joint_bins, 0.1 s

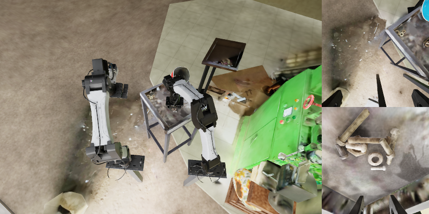R joints 31 123 101 -74 0 32, 329 -29 58, -10 -6 -99, -1 -100 6, 34. L joints 13 76 97 -85 7 12, 268 271 302, 47 -1 -88, -1 -100 1, 95. Camera -191 20 988, 50 3 -87, 8 -100 1

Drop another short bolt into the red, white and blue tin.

128 128 125 131 127 128 93 128 128 128 128 128 128 255
